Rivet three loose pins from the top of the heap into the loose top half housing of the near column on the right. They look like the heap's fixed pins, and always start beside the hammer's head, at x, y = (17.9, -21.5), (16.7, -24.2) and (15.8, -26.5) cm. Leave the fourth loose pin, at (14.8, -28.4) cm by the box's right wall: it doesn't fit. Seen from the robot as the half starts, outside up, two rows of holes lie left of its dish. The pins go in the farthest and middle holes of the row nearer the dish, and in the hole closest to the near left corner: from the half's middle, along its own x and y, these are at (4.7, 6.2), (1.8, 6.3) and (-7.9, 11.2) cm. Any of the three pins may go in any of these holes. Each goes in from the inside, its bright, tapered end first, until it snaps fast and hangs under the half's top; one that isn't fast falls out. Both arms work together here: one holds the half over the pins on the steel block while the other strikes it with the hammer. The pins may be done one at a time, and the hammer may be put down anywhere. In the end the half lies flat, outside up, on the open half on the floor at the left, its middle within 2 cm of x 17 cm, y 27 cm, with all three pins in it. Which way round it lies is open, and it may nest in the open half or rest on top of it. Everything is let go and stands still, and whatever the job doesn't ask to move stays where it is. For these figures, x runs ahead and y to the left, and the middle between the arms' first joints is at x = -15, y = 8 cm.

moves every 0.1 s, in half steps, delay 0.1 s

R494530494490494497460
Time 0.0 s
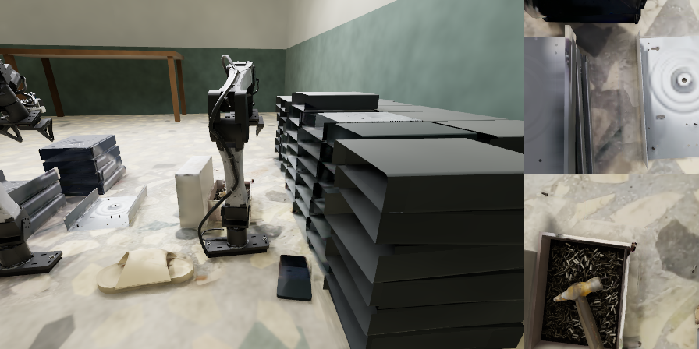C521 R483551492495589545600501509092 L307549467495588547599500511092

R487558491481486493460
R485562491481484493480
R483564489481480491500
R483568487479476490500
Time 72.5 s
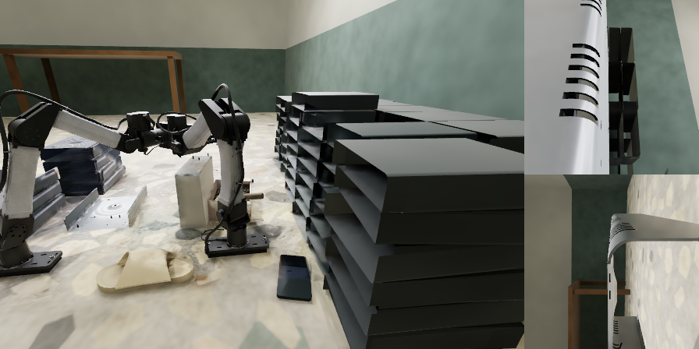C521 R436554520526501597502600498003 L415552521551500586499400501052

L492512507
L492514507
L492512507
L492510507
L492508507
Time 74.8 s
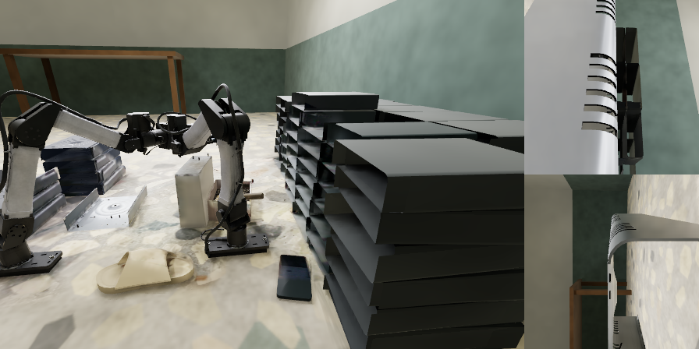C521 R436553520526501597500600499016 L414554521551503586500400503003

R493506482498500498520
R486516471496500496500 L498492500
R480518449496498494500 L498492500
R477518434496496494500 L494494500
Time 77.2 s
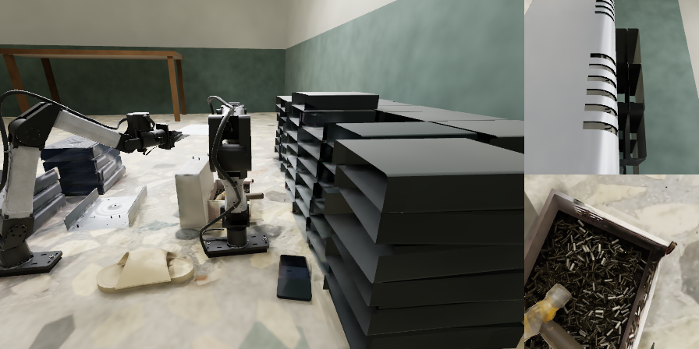C521 R476580481494588547586480548037 L414554522551503586501400503003

R509568439440386480500 L502506500
R502564444448398496500 L502504500
R493566454456422507500 L500504500
R487568463465440513500
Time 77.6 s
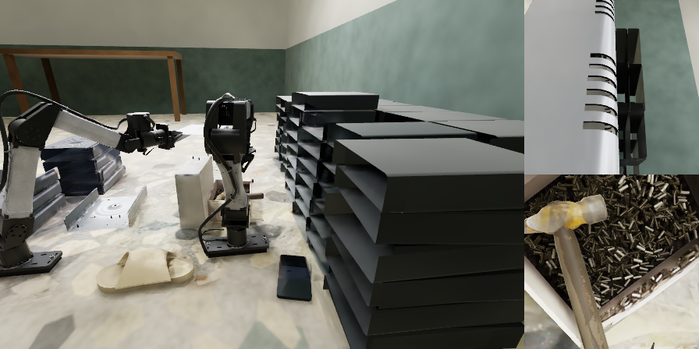C521 R479585474489597520549488586037 L414554522551503586501400503003

R482576469471464512500
R480588467473480512500
R481582463471492512500
R483568457469498512500
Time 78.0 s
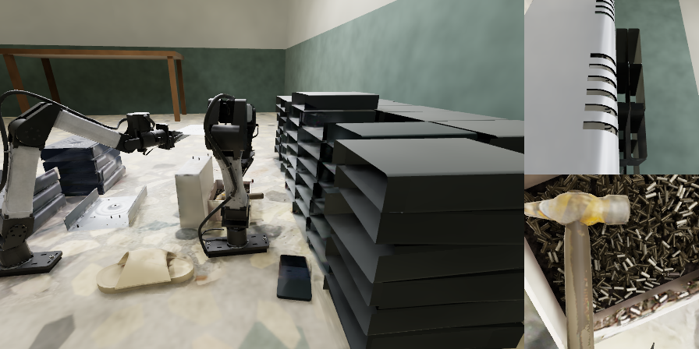C521 R479590475486597518535488593037 L414554522551503586501400503003

R483554461469500512500
R483554461471500512500
R485552461471500512500
R485554461469500512500
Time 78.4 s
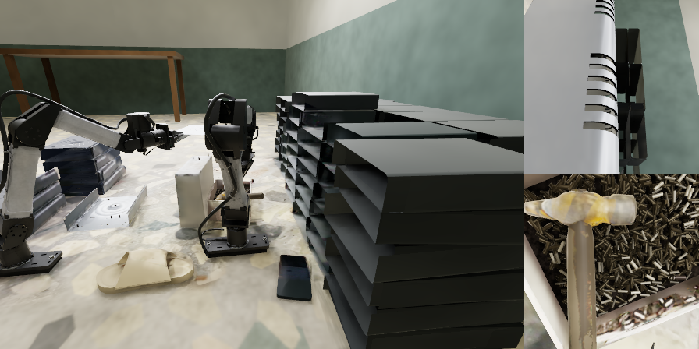C521 R478593474484598514535492593037 L414554522551503586501400503003

R487542467475500510500
R492524477484502505500
R497510486492502503500
R500504494
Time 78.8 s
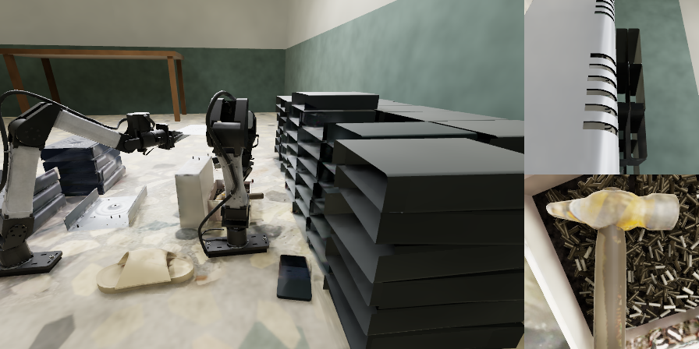C521 R476596471481598507535500594037 L414554522551503586501400503003

R500504496
hold
hold
hold
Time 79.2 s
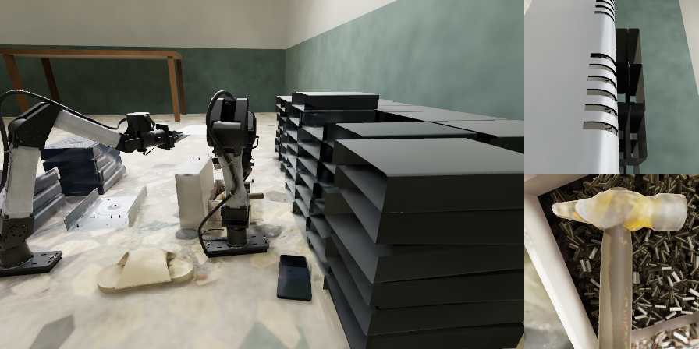C521 R476597471481598506535501594037 L414554522551503586501400503003

hold
R498516502
R496532506
R492540507500498500500
R492536507
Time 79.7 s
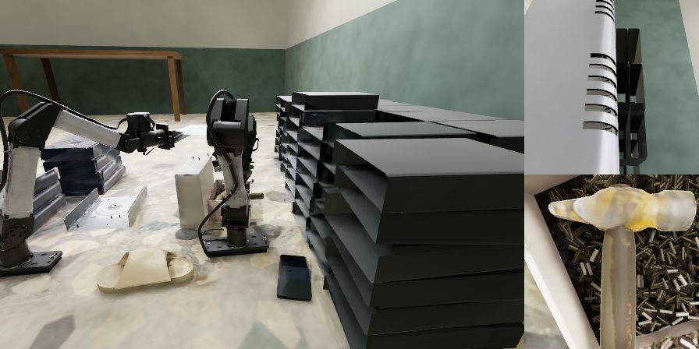C521 R476602471481598505535502594037 L414554522551503586501400503003

R492524507
R492520507
R492516507
R492518505
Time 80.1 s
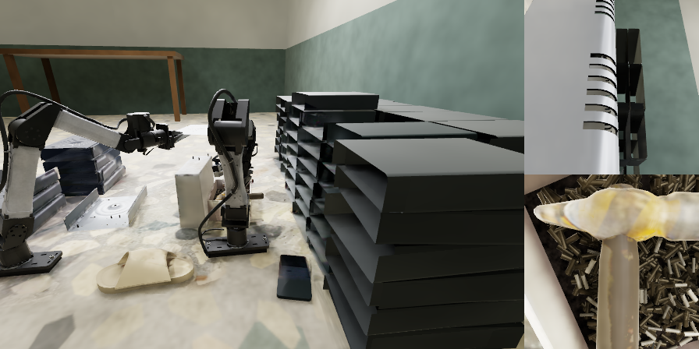C521 R475605471481598504535503594037 L414554522551503586501400503003

R492514507
R492514507
R494514506
R494514506
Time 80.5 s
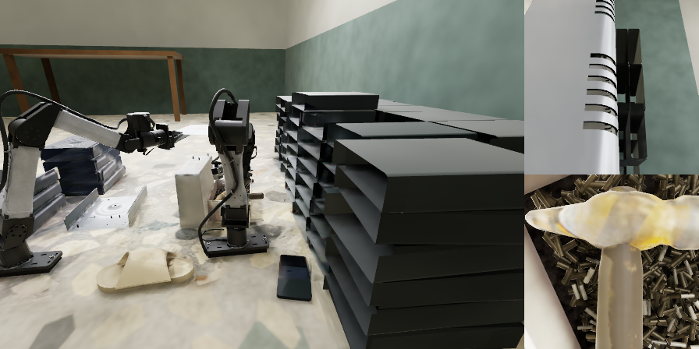C521 R475608471481598505535503594037 L414554522551503586501400503003

R494508504
R496502506
R496500506
R496500506
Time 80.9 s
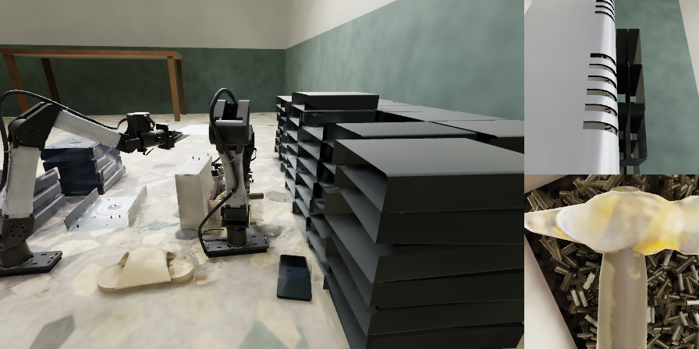C521 R475609471481598504535503594037 L414554522551503586501400503003

R496500506
R498500504
hold
hold
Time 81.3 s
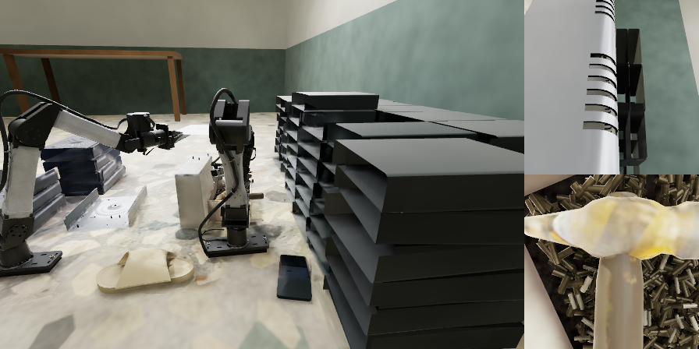C521 R474609472481598505534502594037 L414554522551503586501400503003

R500500502500500500463
R500500500500500500463
R500500498500500500476
R500500498500500500476
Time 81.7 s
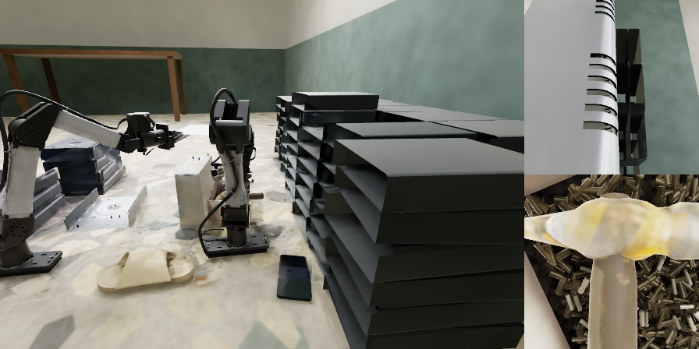C521 R474609471480598503535504594024 L414554522551503586501400503003

R500500500500500500476
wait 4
R500480500
R500460502500502500490
R499430514506512504490
R501402540516522505490
R500372556527540510490
R498354556531552518490
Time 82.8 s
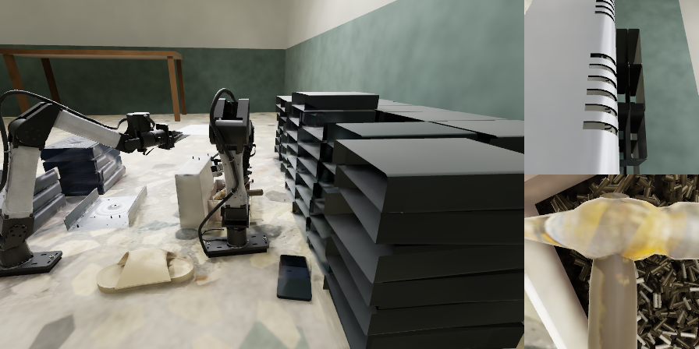C521 R474601471480598502541506591024 L414554522551503586501400503003

R493340547534564526490 L500518504502500498497
R491334541534570530490 L501534510
R486336529532570532490 L503548510502500498497
R484338521531570534490 L505570512498500500497
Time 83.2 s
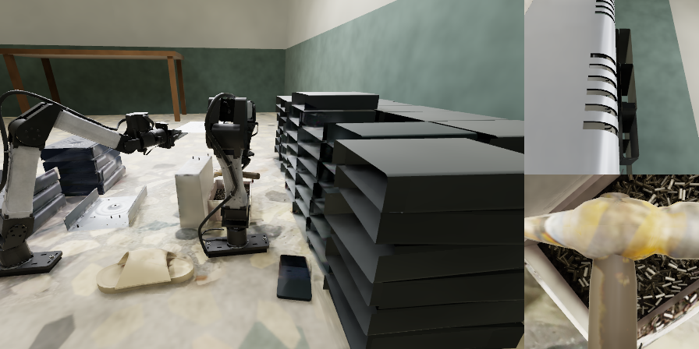C521 R473580475475595520567502574024 L414551522551496586497400497003

R476358524528570532490 L505584510492500505497
R470374530526570528490 L502582506490500507497
R451396546524572524490 L500562498492500505497
R438410563526576520490 L499542492
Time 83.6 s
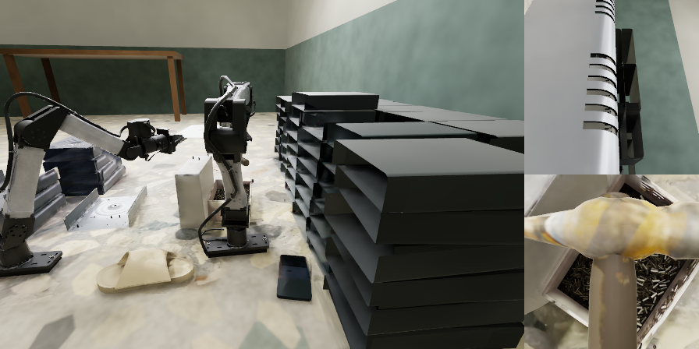C521 R468565479474590535587505550024 L414559522551498586498400499003

R423414570530584526490 L501532488
R417414572533590534490 L499528482
R419416568533588542490 L496522478
R425414564533586546490 L498512472
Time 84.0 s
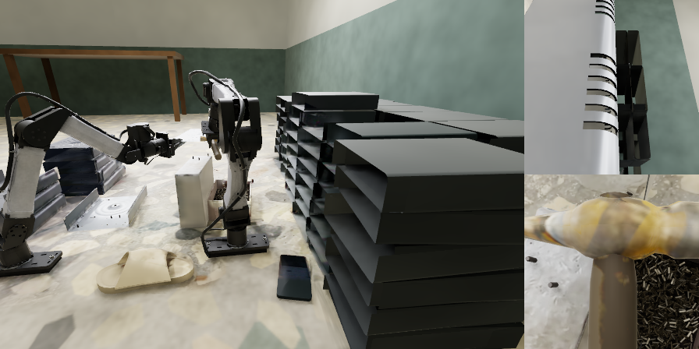C521 R449559488477583552596512524024 L413563521550501587500400501003

R442422562531576542490 L501496466
R455426564531566538490 L503482462
R471436564528556528490 L502470468506502496497
R475442564526546522490 L500466478506500494497
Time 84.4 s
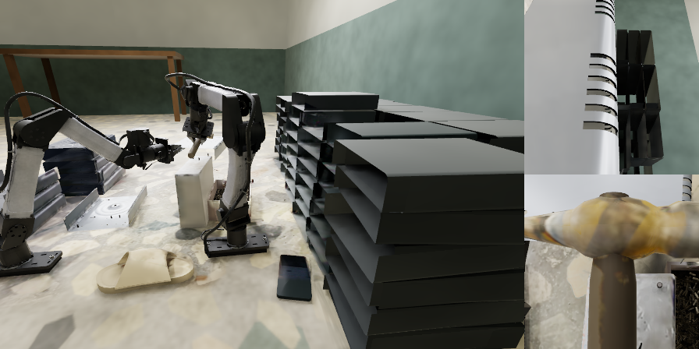C521 R436559495482577562597525498024 L413567517550503587501400503003

R490438551525534516490 L499470486506500496497
R505432536525524512490 L499476488504500496497
R512426525525518510490 L499480488
R512422523525514510490 L501478488
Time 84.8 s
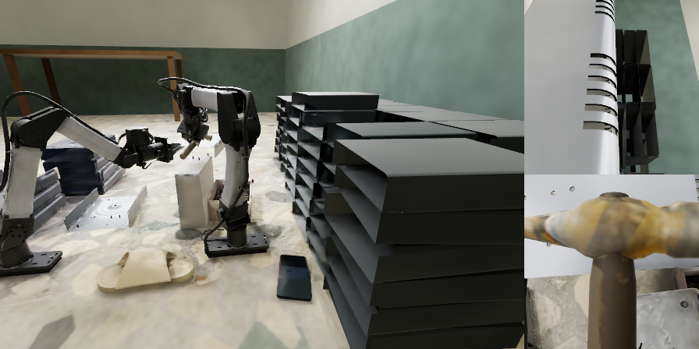C521 R434561499486576564596527488024 L413565517549502587501400502003

R510424521525512510490 L501480490
R510424521525510508490 L501486492
R511436517521508506490 L502494496
R511456509514506503490
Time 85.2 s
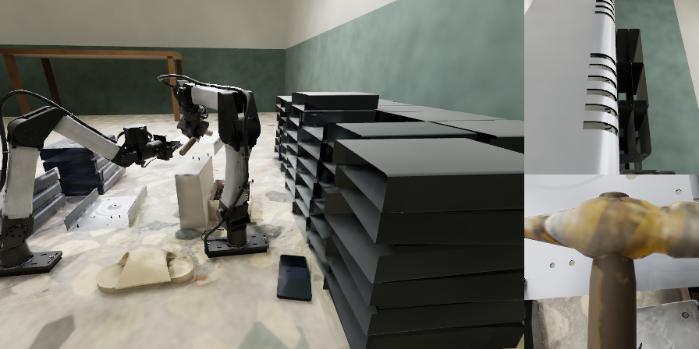C521 R434554501486571569594531487024 L413562515550499587499400500003

R508474501508504501490 L502508500
R506484500506502502490 L500508500
R504486498 L500506500
R502492498 L502504500
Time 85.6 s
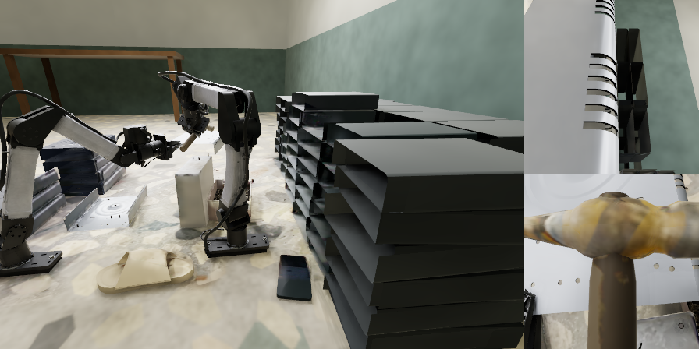C521 R435551502488568572594532486024 L413562515550500587499400500003

R500498498
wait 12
L499502488
L498502474
L495504464
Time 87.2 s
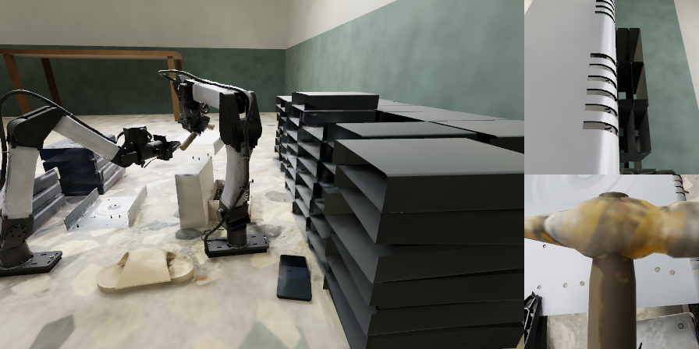C521 R435551502487567573594532487024 L413564514550501587499400501003

L493498460
L490486473
L488482477506496496497
L487484481506496496497
